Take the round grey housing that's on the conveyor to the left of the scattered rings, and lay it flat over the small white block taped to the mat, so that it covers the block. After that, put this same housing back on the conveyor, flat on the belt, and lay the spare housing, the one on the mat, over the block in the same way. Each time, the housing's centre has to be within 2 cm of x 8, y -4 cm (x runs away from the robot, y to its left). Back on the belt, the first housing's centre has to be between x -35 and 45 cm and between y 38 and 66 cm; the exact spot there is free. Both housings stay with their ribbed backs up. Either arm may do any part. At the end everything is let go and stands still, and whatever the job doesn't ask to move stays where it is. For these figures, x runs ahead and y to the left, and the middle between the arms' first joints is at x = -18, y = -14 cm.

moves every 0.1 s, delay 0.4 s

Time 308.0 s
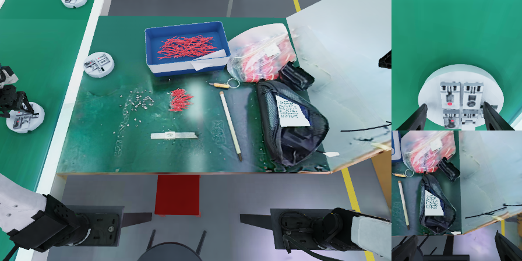C567 R593566304501588548600500499092 L363637315500600498598501518066

L527461543514514494500
L543468555520524489500
L553475560523531486500
L559483561525537485500
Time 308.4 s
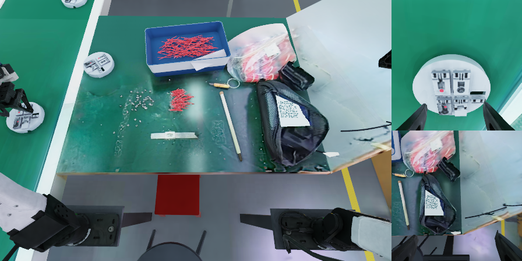C567 R593566304501588548600500499092 L366632315504600495599497516066

L561488562526540486500
L562492563526542490500
L562493563527542493500
L561496562525539497500
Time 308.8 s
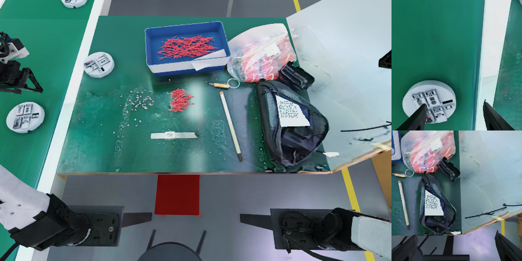C567 R593566304501588548600500499092 L379624330514599509599486492066

L559498559522536500500
L549498550517528502500
L540498543514522502500
L525495531510513502500
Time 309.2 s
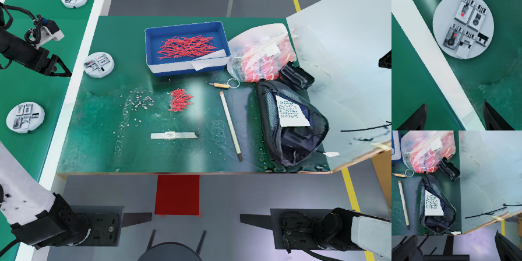C567 R593566304501588548600500499092 L398625349530593522585484449066

L515493522508508501500
L508492513505504500500
L504491509505503500500
L503492507504502500500
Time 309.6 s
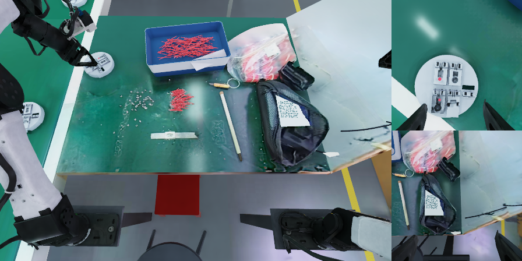C567 R593566304501588548600500499092 L412627363536590525567494426066

L503492507504502500500
L503493507504502500500
L503492507504502500500
L503493506503501499500
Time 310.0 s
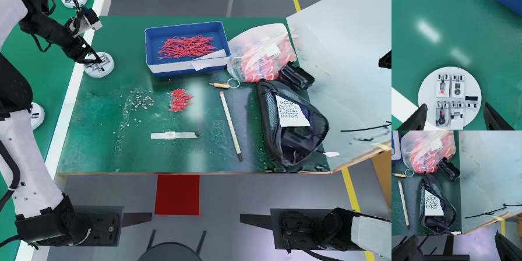C567 R593566304501588548600500499092 L415627367536590526563497423066

L502495505
L502498502
hold
hold
hold
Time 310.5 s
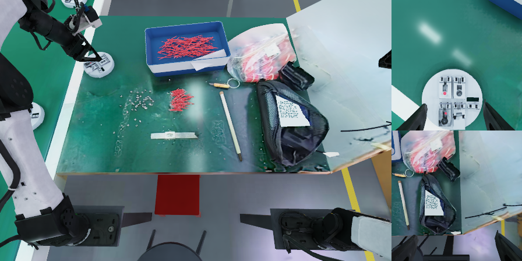C567 R593566304501588548600500499092 L416625368536589528562499422066

hold
L499507501
L498512502
L498520501499501500500
L498526500
L498526497
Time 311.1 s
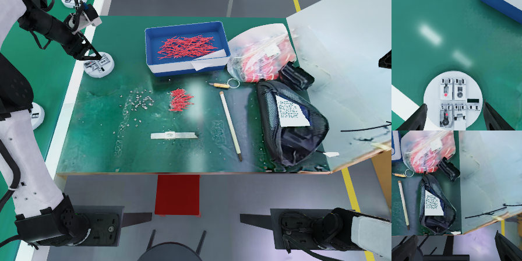C567 R593566304501588548600500499092 L416625368537589528562499422066

L499525494497501500500
L499519493497500500500
L499514494
L499509494
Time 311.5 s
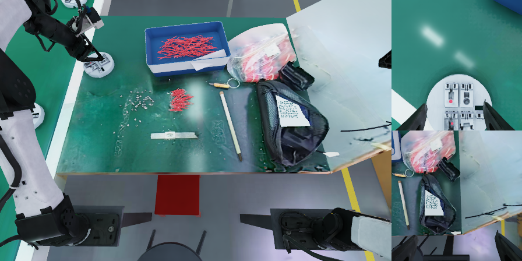C567 R593566304501588548600500499092 L416629371537588530562502421066

L499507495
L499507494
L499506495
L499506495
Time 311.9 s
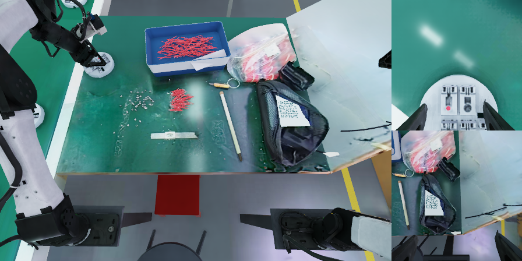C567 R593566304501588548600500499092 L416634371537588529561501421066

L499506495
L499505495
L498503497
L498502498
L498501498
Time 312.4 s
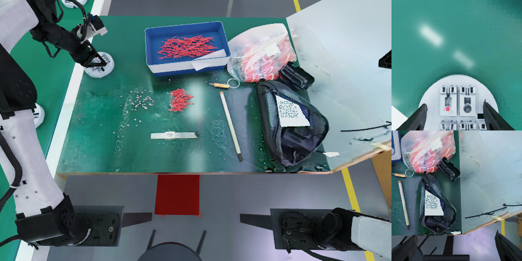C567 R593566304501588548600500499092 L416634371537588529561501421066

L498501498
L498501498
L499501498
L499501498499500500490
L499500498499500500490
L498500499499500501484
L499500499499500501489
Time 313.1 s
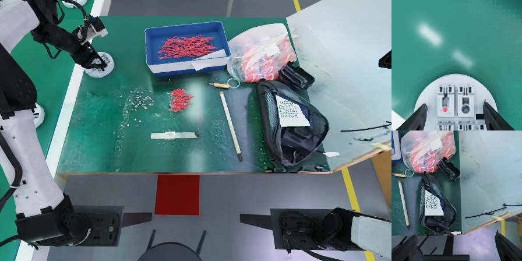C567 R593566304501588548600500499092 L416635370537588528561500421066

L499500500500500501460
L498500501500500501460
L498500500500500501460
L499500501500500501460
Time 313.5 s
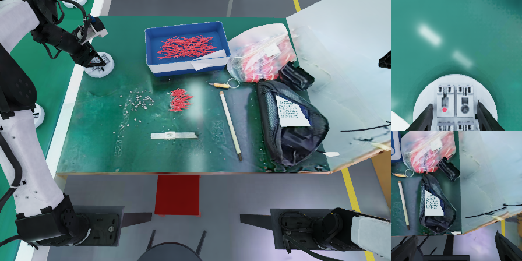C567 R593566304501588548600500499092 L416635370538588528561499421051

L499500501500500501460
hold
hold
hold
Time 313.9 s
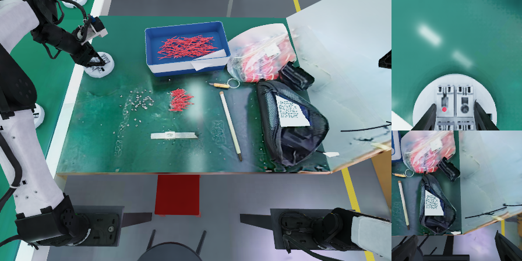C567 R593566304501588548600500499092 L416635370538588528561499421043

hold
hold
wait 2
L499492501
L500485501
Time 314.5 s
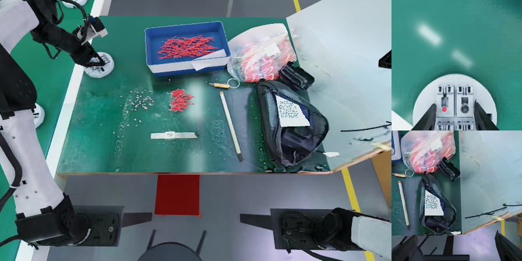C567 R593566304501588548600500499092 L416635369537589528561499421043

L504474498
L510464496503500499490
L526461481504500498490
L541454468506500498490
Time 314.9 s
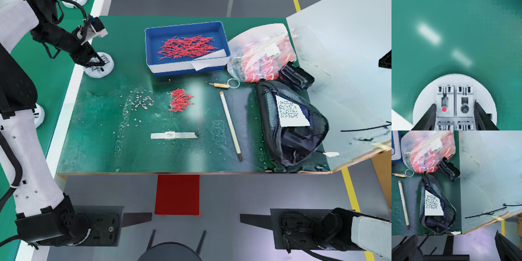C567 R593566304501588548600500499092 L416635369536589526561498421043

L557454454506500497490
L563457449507500497490
L562466443505498496490
L560474440503497496490
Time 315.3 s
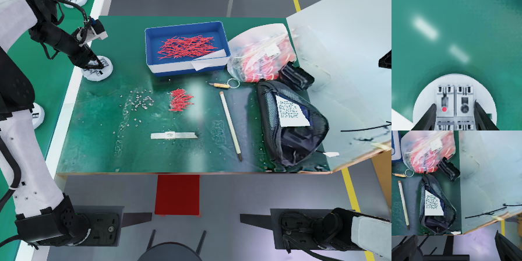C567 R593566304501588548600500499092 L418634363535591522561496421043

L559479439502496496490
L558481440502496496490
L558483440502496496490
L557486441502495496490
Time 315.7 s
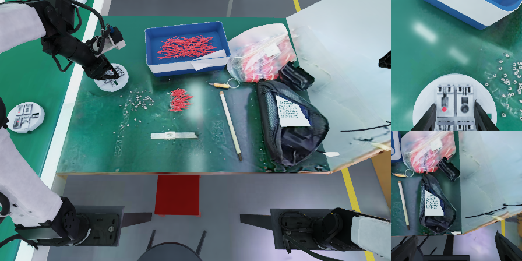C567 R593566304501588548600500499092 L437627346535591524558500419043

L555489442502494496490
L553491442502493495490
L545495449501493495490
L537499456501493495490
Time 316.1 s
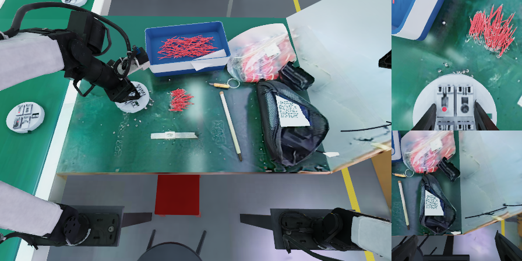C567 R593566304501588548600500499092 L457625326535591524557500418043

L526505469501492496490
L520510475500493496490
L511511485500494496490
L505513491500495496490
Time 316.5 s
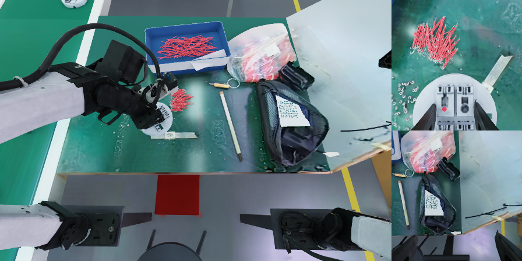C567 R593566304501588548600500499092 L476626308535590525556501417043

L502514494500496497490
L501515493499498497490
L501512493499499497490
L502508494499500497490
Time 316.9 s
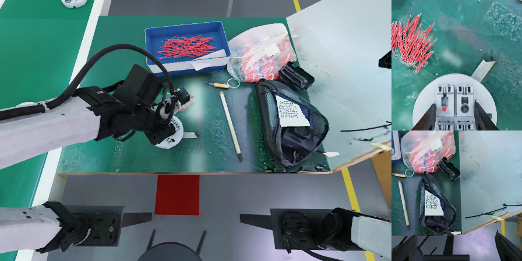C567 R593566304501588548600500499092 L482631302535590528559502419043

L502505494499500497490
L501505493
L501505493
L501505493
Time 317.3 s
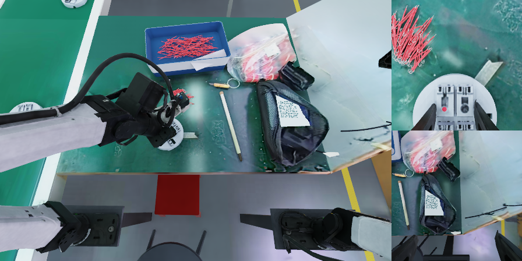C567 R593566304501588548600500499092 L482635302535589529561502421043

L501505493
L501505493
L501505493
L501505493
L500502496498500498514
L500500499498500498505
L500500499498500498522
L502499498498500497515
L503499496498501497509
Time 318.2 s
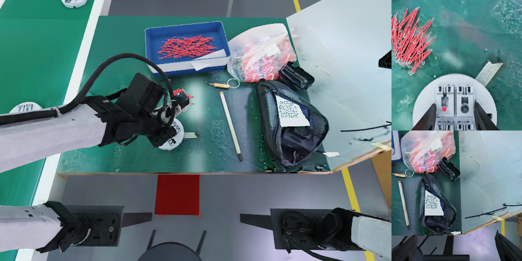C567 R593566304501588548600500499092 L482635302535589530561503421044

L504500495498501497500
L504500495498501497500
L504500495498501497500
L504494495498501497500
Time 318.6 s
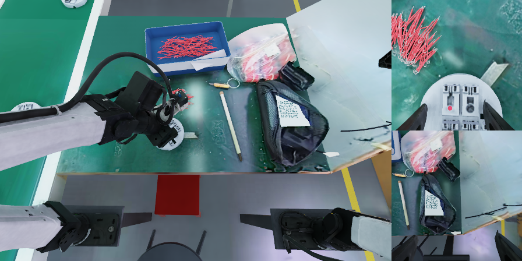C567 R593566304501588548600500499092 L481635304534589530562503422065

L504488495498501497500
L504472495498501497500
L504456499500501497500
L508446506504500495500
L511443512508500493500
L508457510507500494500
L506468507506500495500
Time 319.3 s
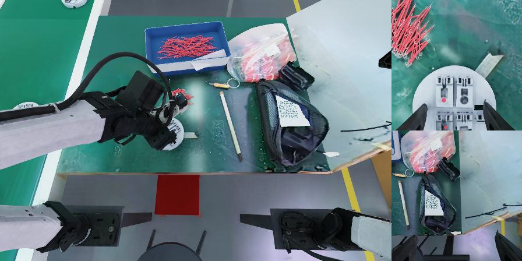C567 R593566304501588548600500499092 L480634300532592523561499421066

L505476506505500496500
L504478506506499496500
L505479506506499496500
L504480506506499496500
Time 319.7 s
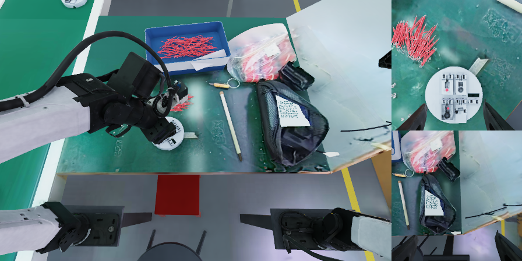C567 R593566304501588548600500499092 L481624301533591524561498421066

L504480506506500496500
L504480506506500496500
L504483505505500497500
L503490504503499498500
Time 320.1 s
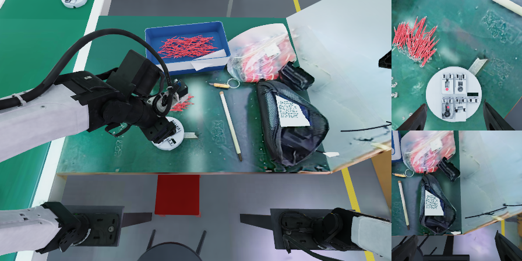C567 R593566304501588548600500499092 L481623301533591523561498421066

L501497502
hold
hold
hold
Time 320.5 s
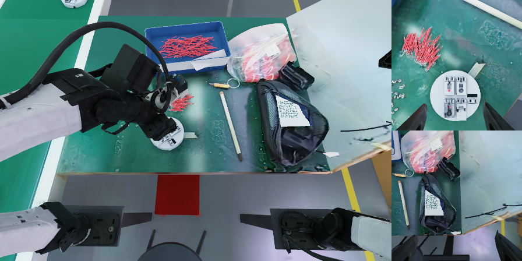C567 R593566304501588548600500499092 L482619302536589527561500421066

hold
hold
hold
hold
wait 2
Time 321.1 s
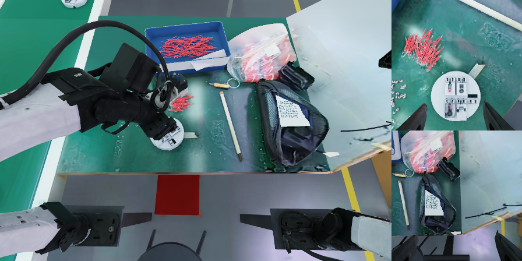C567 R593566304501588548600500499092 L482618302536589528561500421066

hold
hold
hold
hold
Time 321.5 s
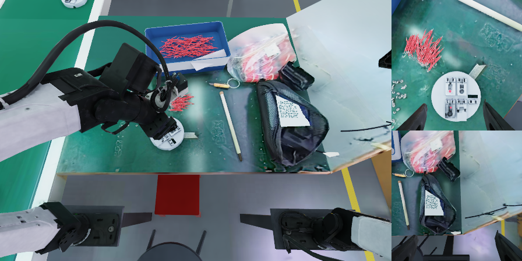C567 R593566304501588548600500499092 L482618302536589528561500421066

done
